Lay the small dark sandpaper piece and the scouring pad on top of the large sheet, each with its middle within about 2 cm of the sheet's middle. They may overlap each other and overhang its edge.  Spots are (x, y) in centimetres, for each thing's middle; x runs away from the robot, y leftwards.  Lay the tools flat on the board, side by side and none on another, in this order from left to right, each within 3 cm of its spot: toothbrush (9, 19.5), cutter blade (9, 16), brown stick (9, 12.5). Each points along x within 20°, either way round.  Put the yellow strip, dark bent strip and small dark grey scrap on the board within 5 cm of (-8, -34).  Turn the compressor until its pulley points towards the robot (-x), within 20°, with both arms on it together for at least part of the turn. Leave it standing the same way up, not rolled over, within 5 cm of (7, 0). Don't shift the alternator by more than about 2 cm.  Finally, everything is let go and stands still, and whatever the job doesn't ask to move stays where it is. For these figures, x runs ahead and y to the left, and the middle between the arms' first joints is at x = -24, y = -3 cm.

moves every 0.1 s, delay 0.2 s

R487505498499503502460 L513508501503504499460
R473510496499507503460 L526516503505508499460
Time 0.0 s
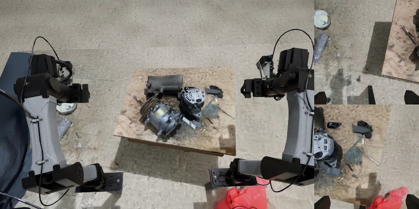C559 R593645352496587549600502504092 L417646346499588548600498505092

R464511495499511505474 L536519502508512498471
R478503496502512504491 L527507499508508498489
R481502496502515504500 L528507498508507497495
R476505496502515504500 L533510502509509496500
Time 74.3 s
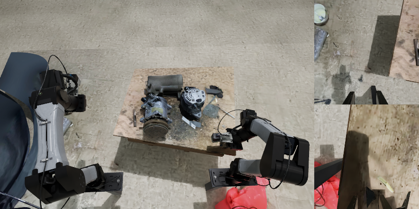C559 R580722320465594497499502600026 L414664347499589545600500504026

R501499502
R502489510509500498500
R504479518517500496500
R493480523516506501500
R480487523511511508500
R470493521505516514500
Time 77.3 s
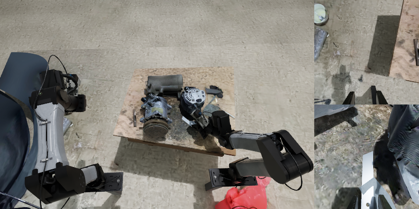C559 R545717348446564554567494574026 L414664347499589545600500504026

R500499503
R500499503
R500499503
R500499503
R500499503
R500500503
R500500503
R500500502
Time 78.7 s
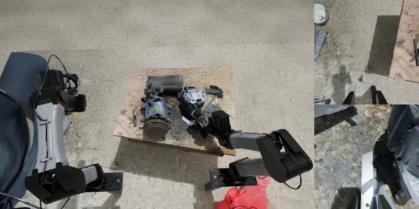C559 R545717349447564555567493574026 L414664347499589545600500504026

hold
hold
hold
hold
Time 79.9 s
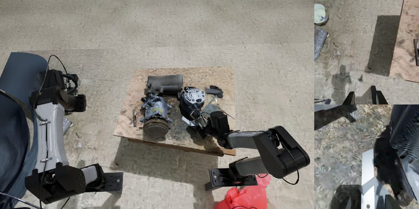C559 R545720348448566554567493573042 L414664347499589545600500504026

R501508498497500499500
R501507498497500499500
R501507498497500499500
R502508497497500499500
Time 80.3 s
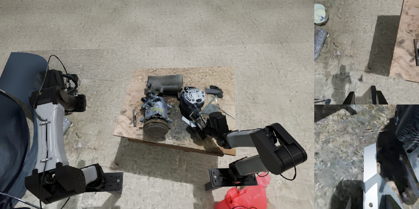C559 R545722348449568552567494574042 L414664347499589545600500504026

R500500500500500500500
hold
hold
hold
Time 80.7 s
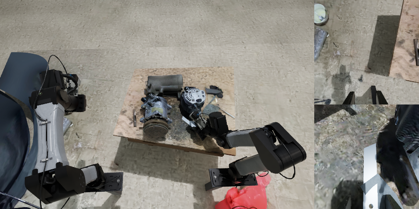C559 R545722348449568552568494574042 L414664347499589545600500504026

R500500500500500500495
R500500500500500500495
R500500500500500500494
R500500500500500500494
R500500499500500500494
R500500500500500500494
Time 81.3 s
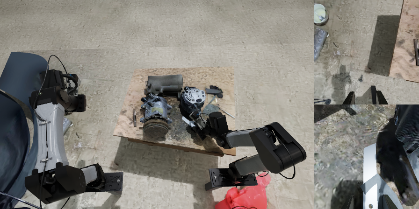C559 R545722348449568553568494573034 L414664347499589545600500504026

R500500500500500500494
R500500500500500500494
R500500500500500500494
R500500500500500500494
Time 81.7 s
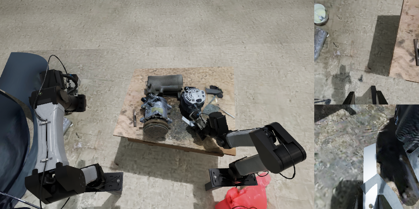C559 R545722348449568553568494573025 L414664347499589545600500504026

R500500500500500500494
R500500500500500500494
R500500500500500500494
R500500499500500500494
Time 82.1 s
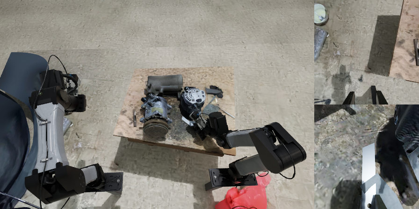C559 R545722348449568553568494573017 L414664347499589545600500504026

R500500500500500500495
R500500500500500500495
R500500499500500500507
hold
hold
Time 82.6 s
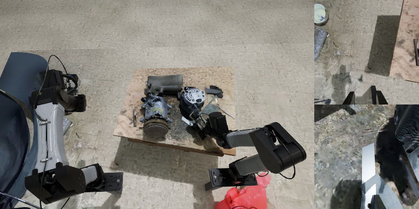C559 R545722348449568553568494573016 L414664347499589545600500504026

hold
R497483505506500503500
R495466510511500506500
R478453507510504505500
R463450499504508504500
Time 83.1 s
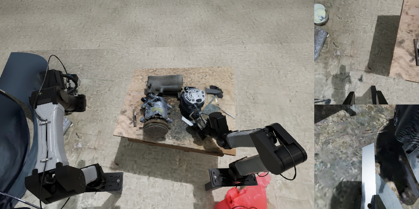C559 R545719349448565556568492573016 L414664347499589545600500504026

R453444500502513504500
R452435510504520505500
R454433512503523506500
R456434511503524506500
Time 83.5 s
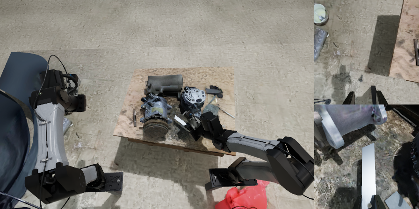C559 R532709343448566555567492574016 L414664347499589545600500504026

R455437510502525506500
R453441508502525506500
R455451508502523507500
R458461509503522508500
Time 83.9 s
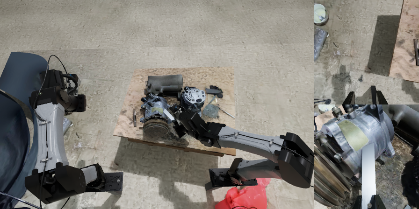C559 R515692342458567561577491563016 L414664347499589545600500504026

R462470509502520507500
R470477506502515506500
R469484506502514506500
R466490507502514505500
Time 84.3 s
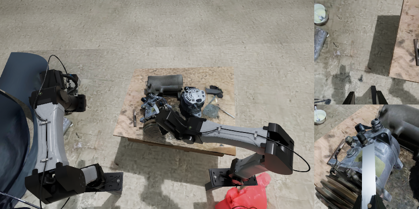C559 R499683342468566568588493548016 L414664347499589545600500504026

R458495506501514505500
R469495506501512505500
R470499507502512505500
R468502507502512505500
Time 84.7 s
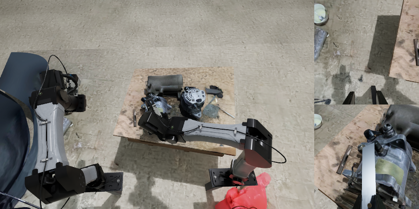C559 R490684342474567570591494540016 L414664347499589545600500504026

R461509506502512505500
R471508505502510504500
R472509506502510504500
R469508508502511504500
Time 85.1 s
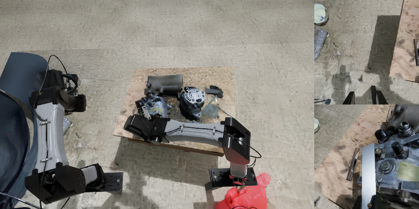C559 R479689342480567571595495531016 L414664347499589545600500504026

R463513508502511505500
R472512507502509504500
R476515509502510504500
R475517513502511504500
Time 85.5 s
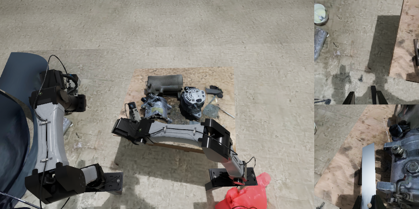C559 R469696343486568572597496523016 L414664347499589545600500504026

R472522516502512504500
R480520513502509503500
R485522516502509503500
R487521520502510503500
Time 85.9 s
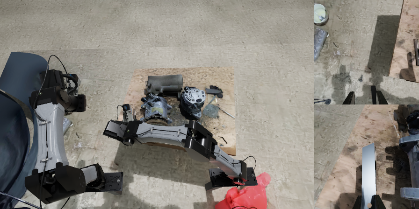C559 R462703345491569572599497515016 L414664347499589545600500504026

R487522522502510504500
R491524522502509503500
R498521520502507501500
R500516517502505501500
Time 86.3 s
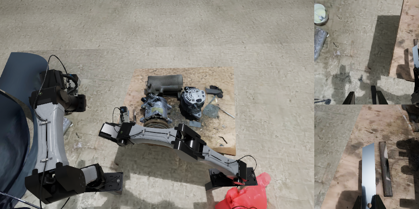C559 R457712347494569572600499509016 L414664347499589545600500504026

R500511513503504501500
R499509511503503502500
R500510511503503501500
R502512510503503500500
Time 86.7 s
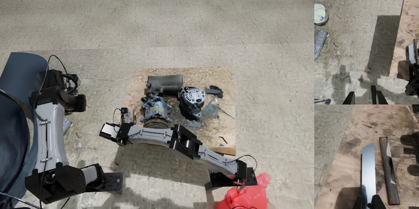C559 R457718349496570572600500506016 L414664347499589545600500504026

R504515510502503499500
R505517509502502498500
R507518509502502497500
R508516509502502497500
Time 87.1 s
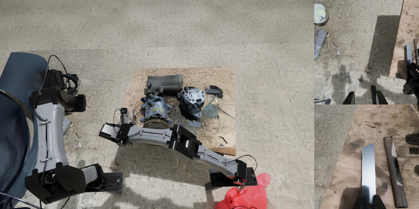C559 R455719349494569572600503505016 L414664347499589545600500504026

R507513509502502497500
R507510509502502497500
R506508509502502497500
R506508509502502497500
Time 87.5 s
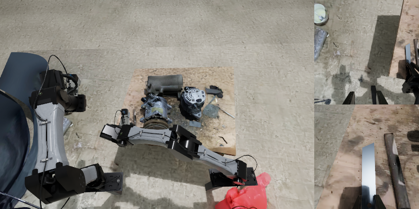C559 R455721349494569572600503505016 L414664347499589545600500504026

R506508509502502497500
R506508509502502497500
R506508509502502497500
R506508509502502497500
R506508509502502497500
R505506509502502498500
R503503507
R501502504
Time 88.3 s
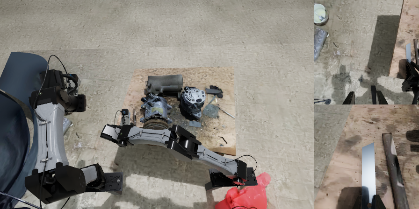C559 R457723350497568573600501504016 L414664347499589545600500504026

R500502502
R499502501
R500502501
R499502501
R499502501
R499502501
R499502501
R499502501
R499502501
R499502501
R499502500
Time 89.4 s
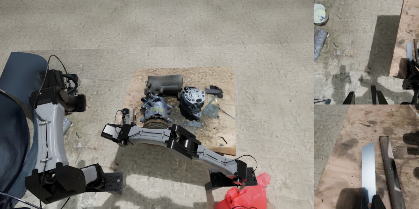C559 R457723351497567574600501503016 L414664347499589545600500504026

R500502500
R500502500
R500502500499500500514
R500502500499500500512
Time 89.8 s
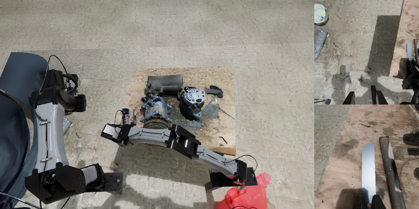C559 R457723352497567574600501503016 L414664347499589545600500504026

R500502499499500500505
R500502499
R500502499
R500502499
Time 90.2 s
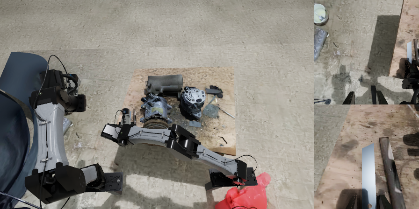C559 R457723352498567575600501503028 L414664347499589545600500504026

R499502499
R499502499
R496481500500499504500
R493460500501499508500
R504441505502501508500
R514422509504502508500
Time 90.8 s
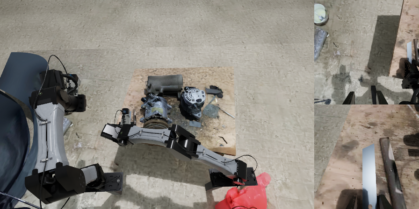C559 R457723352498567575600501503027 L414664347499589545600500504026

R512426508504502508500
R518423510506503508500
R527427509506503505500
R541430509507504502500
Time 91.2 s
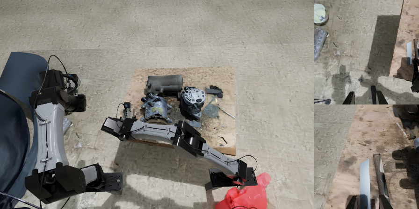C559 R459710355496566575600506500027 L414664347499589545600500504026

R549425511508505504500
R536439508508503504500
R533448505508503504500
R536460502507502503500
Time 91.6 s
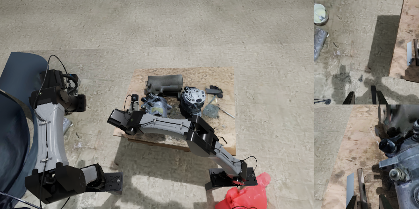C559 R470695357498563577600507496027 L414664347499589545600500504026

R543464502507502502500
R532464503506502503500
R534463502506502503500
R539468500507502503500
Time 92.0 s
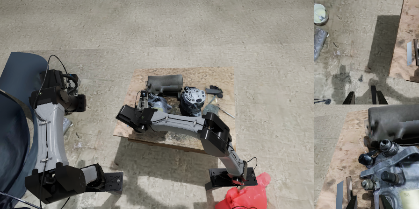C559 R482688359500560580599509494027 L414664347499589545600500504026

R548471500507503502500
R536472501506502502500
R537477500506503502500
R540484499506502502500
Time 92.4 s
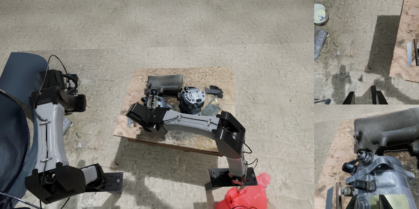C559 R491684359501558582599510492027 L414664347499589545600500504026

R549487498506503502500
R537483499506502502500
R535488498506502502500
R537496497507502502500
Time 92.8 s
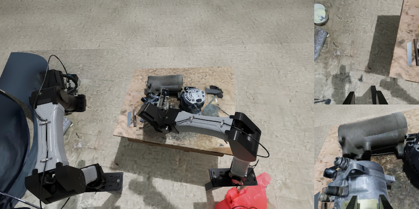C559 R504684359503555583599512489027 L414664347499589545600500504026

R546504497506503500500
R535497497505503500500
R531500497505503500500
R531505497506502502500
